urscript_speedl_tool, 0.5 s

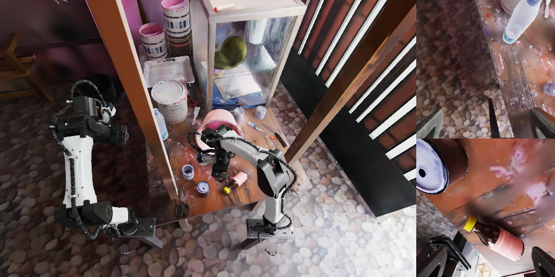R 83 866 394, 10 98 -20, 26 17 95, 94. L -359 669 456, 3 88 48, 100 -1 -4, 94. Camera 973, 1 83 56, 100 -2 0

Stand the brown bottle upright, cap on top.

speedl(in_tool([-0.046, -0.002, 0.010, -0.21, -0.04, -0.68]), a=5) # right
rq_move(0) # right
speedl(in_tool([0.000, 0.000, 0.000, 0.00, 0.00, 0.00]), a=5) # left
rq_move(1) # left
